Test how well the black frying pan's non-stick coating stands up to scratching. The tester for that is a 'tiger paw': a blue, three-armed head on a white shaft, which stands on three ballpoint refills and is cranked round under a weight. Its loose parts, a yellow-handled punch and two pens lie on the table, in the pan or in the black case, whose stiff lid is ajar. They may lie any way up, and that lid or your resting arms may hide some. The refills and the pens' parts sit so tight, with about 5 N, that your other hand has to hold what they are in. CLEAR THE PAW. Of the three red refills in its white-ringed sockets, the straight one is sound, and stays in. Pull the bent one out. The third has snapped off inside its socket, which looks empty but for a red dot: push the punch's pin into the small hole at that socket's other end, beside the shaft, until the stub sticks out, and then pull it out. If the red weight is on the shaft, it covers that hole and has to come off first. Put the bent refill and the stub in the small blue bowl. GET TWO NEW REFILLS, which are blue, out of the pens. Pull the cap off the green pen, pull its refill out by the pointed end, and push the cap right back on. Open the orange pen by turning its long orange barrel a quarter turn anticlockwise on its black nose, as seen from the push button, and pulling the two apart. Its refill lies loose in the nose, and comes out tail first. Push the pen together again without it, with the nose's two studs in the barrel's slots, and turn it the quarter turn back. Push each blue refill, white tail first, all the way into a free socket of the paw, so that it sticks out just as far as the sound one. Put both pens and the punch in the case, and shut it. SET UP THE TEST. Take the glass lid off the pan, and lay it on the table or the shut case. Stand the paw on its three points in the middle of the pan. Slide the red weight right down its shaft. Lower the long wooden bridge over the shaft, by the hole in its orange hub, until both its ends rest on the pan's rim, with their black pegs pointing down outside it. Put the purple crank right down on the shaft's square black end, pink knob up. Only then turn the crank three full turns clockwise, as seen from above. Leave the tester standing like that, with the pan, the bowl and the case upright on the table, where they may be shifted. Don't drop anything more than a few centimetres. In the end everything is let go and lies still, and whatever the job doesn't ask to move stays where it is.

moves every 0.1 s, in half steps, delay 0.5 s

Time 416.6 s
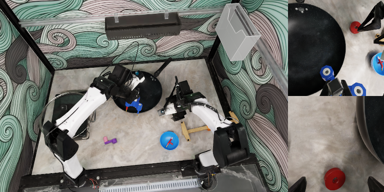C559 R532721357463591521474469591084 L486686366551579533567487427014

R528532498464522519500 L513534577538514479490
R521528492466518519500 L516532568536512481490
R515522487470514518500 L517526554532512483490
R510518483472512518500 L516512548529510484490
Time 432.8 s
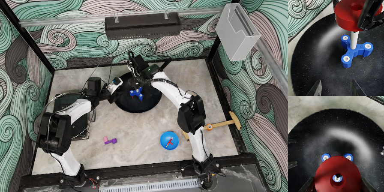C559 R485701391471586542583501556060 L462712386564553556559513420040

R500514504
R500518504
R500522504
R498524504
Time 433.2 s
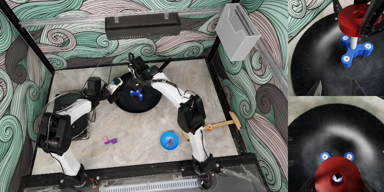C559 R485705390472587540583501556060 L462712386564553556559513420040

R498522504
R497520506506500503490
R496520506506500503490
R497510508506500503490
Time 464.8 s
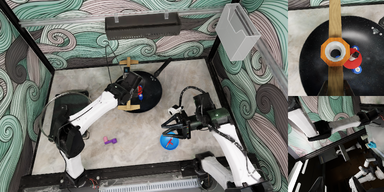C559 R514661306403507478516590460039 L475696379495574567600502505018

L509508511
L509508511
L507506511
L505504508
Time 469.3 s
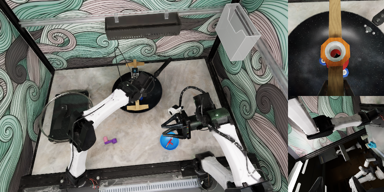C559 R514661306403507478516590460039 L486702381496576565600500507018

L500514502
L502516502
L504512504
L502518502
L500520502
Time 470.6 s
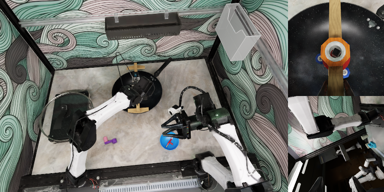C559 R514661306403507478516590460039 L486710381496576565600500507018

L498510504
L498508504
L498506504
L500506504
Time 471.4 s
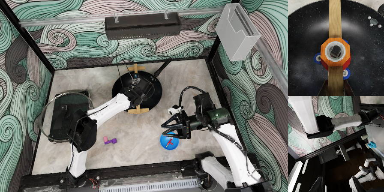C559 R514661306403507478516590460039 L486712381496576565600499507018

hold
L498500500
L496500500
L494500501
L494498501
L496496502
L496496502
L496502500
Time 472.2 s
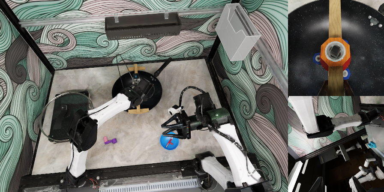C559 R514661306403507478516590460039 L486713381496576565600500507018

L496506502
L496512500
L496514502
L496512500
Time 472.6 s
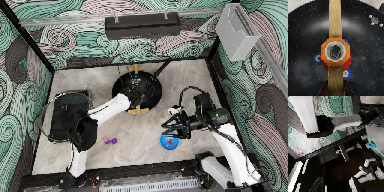C559 R514661306403507478516590460039 L486713381496576565600500507018

L496512502
L496514502
L496514502
L496514500
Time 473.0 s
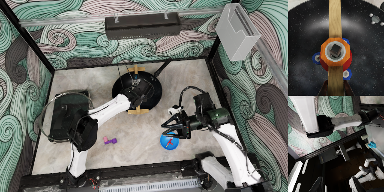C559 R514661306403507478516590460039 L486715381496576565600500506018

L496514500
L496512500
L496510500
L496510500
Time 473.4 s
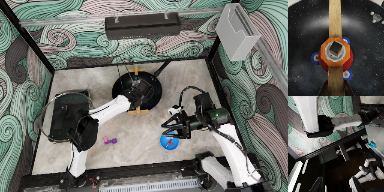C559 R514661306403507478516590460039 L486716381497576565600499506018

L496510500
L496510500
L496510500
L496510500
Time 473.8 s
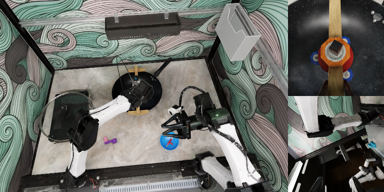C559 R514661306403507478516590460039 L486717381497575566600499506018

L496510500
L496510500
L496510500
L496510500498500502520
L496508500498500502520
L496506500498500502517
L504500498
L508492495
L508490495
L507476489
L506460482
L504434472500500500540
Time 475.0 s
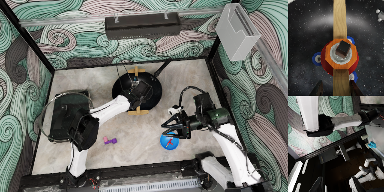C559 R514661306403507478516590460039 L484718382496576565600500507036

L505404464502500496540
L494372453499498494538
L479348446493496489517
L462342432483492487509
L447358415471492485500
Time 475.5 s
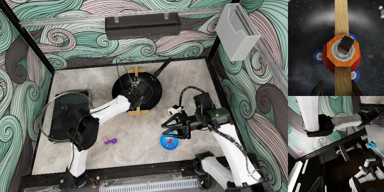C559 R514661306403507478516590460039 L484718379494578562600502507065

L436410398461492487500
L427458391455492488500
L436486402459492490500
L446514409461494491500
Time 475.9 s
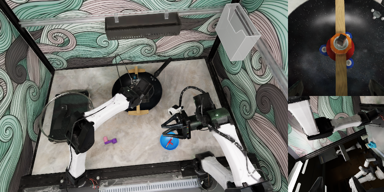C559 R514661306403507478516590460039 L484703375495579561600500508091

L453530414465494489500
L453540414465494487500
L455536420467494485500
L460530424471494481500
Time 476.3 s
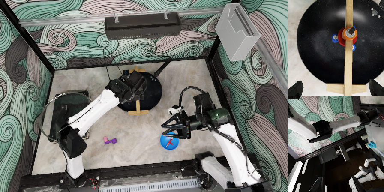C559 R514661306403507478516590460039 L475693364497588547599496513091

L462532426471494481500
L479514446481496482500
L481510446481494482500
L479512442479494482500
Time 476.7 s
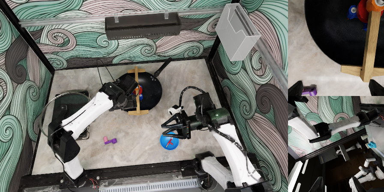C559 R514661306403507478516590460039 L466704351497596528598498517091

L466520429473492482500
L462528424471492483500
L464530427471494481500
L468532427471496481500
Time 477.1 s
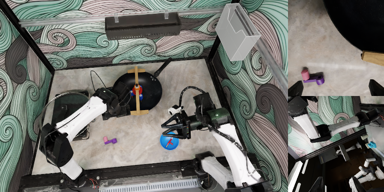C559 R514661306403507478516590460039 L461710344501599517598496521091

L482516448481498484500
L490514455485500485500
L493512461487500485500
L487516461487500487500
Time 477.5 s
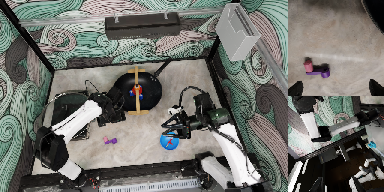C559 R514661306403507478516590460039 L454717335504600502596495527091

L489514465489500487500
L495508469491502487500
L498502474493502489500
L500498478495500490500
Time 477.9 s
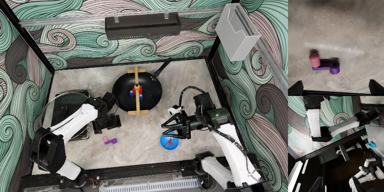C559 R514661306403507478516590460039 L449724327508599491595495531091

L500496478495500492500
L498498478495500492500
L498496478495500492500
L498498478495500492500
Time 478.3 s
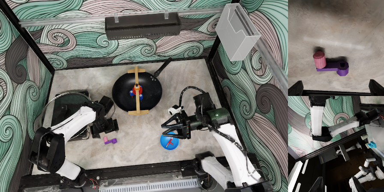C559 R514661306403507478516590460039 L446728324510599486595495532091

L500492482495500492500
L503488484497502492500
L505486486499502494500
L505486486499502494500
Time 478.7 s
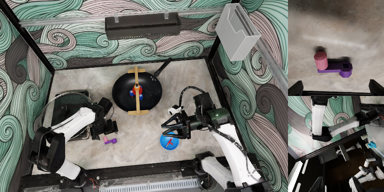C559 R514661306403507478516590460039 L446730323511598484594494532091

L503486486497500494500
L503486484497500494500
L503486484
L499490486
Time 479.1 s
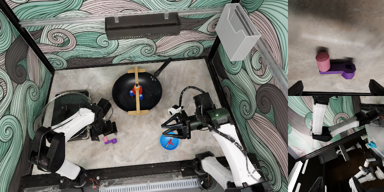C559 R514661306403507478516590460039 L445731322512598484594494533091

L499496488
L497500492
L498500496
hold
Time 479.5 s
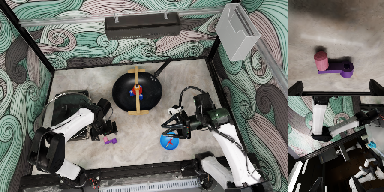C559 R514661306403507478516590460039 L446730322515598484594491532091

hold
hold
hold
L500506502
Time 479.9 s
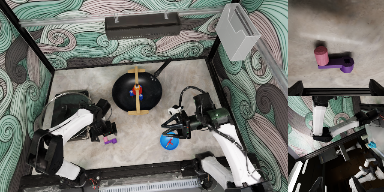C559 R514661306403507478516590460039 L446729320515597482594491532091

L502514502
L504530498502500504500
L508544499
L508544501
L510542505
L509538509504498504500
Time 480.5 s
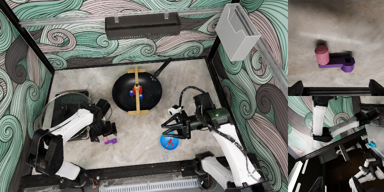C559 R514661306403507478516590460039 L445730320515597482594492532091

L509536509504498504500
L507534507
L506532504503498506500
L503526506501498506500
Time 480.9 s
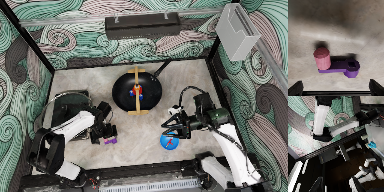C559 R514661306403507478516590460039 L446734318515597481594492532091

L503526506501498506500
L501528506501498506500
L502524504
L500520502
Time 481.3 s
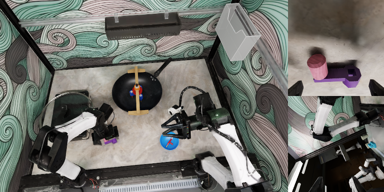C559 R514661306403507478516590460039 L447738318514597482594492532091

L500516504
L498514504
L498514504
L498514504
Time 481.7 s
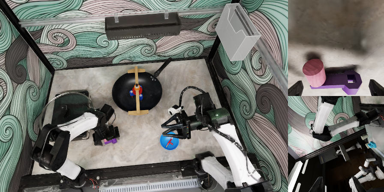C559 R514661306403507478516590460039 L448740318514597481594493533091

L498512502
L500508502
hold
hold
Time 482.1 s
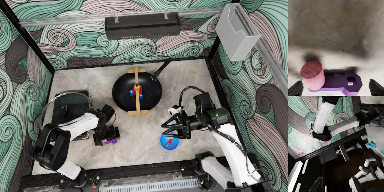C559 R514661306403507478516590460039 L448740319514597482594493533091

hold
hold
L500500500500500500460
L500500500500500500460
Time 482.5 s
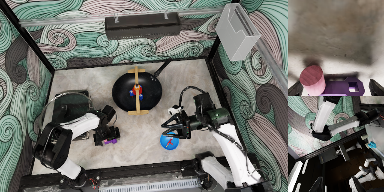C559 R514661306403507478516590460039 L448742319512598482594495533091

L500500500500500500460
L500498500500500500460
L500498500500500498460
L500498500500500498460
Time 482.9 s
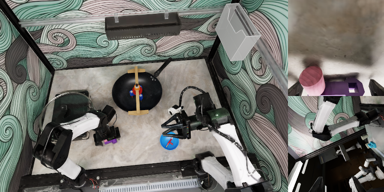C559 R514661306403507478516590460039 L447742319511598482594495533071

hold
hold
hold
hold
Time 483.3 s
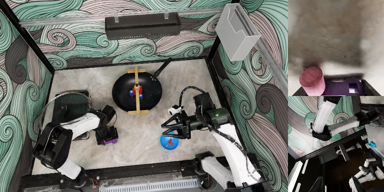C559 R514661306403507478516590460039 L447742319511598483594495533068

L500488498
L500478498
L504448504504504500490
L507420513510504499490
L515396537524508498490
L520390550536512497490
L521398556542516500490
L521408562544518502490
L520418568548518502490
L522422576552518502490
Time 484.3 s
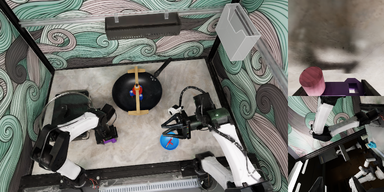C559 R514661306403507478516590460039 L448734321513598486594492533068

L525428580556518501490
L530428589560518499490
L534428595565518496490
L536426599567518496490
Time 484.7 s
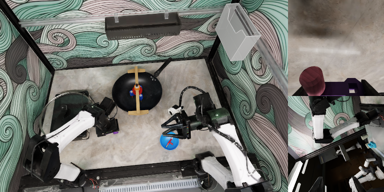C559 R514661306403507478516590460039 L453721329513599507597486521068

L537424602569520494490
L538426600567520494490
L538426596567520494490
L538424594567518496490
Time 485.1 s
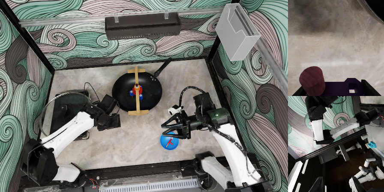C559 R514661306403507478516590460039 L456715338513596526598484509068

L538418594569518494490
L540410594571518494490
L538408594571518492490
L540406594571518492490
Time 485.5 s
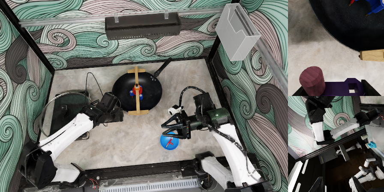C559 R514661306403507478516590460039 L460710349518586548598482495068

L540412596571518492490
L540418594571518492490
L536434591569518494490
L533442583565516494490
